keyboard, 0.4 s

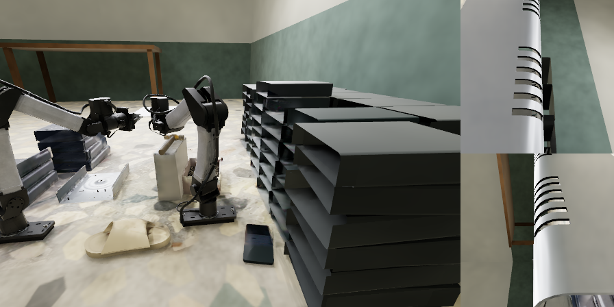R -338 206 1041, -36 2 93, 2 100 -2, 3. L -428 207 1028, 35 0 94, -1 -100 0, 3. Camera 514, 0 36 93, 100 0 0

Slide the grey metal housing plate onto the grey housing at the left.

R> f1 x3 L> a1 r1 s4 i1 z30
